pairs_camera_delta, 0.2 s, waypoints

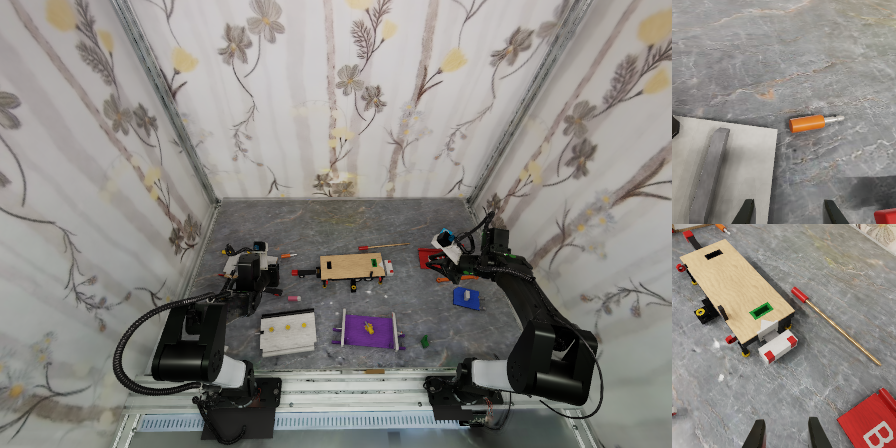R 295 116 845, -68 3 74, 54 -66 52, 24. L -224 149 952, 13 -22 97, 99 -3 -14, 38. Camera 893, 1 -64 -77

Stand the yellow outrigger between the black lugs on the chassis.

R: position x=-8 y=+7 z=-11 rotation rx=-0.5 ry=-3.7 rz=-1.5 grip=-1 | L: position x=-36 y=-29 z=-10 rotation rx=+1.6 ry=-16.1 rz=-19.3 grip=-5
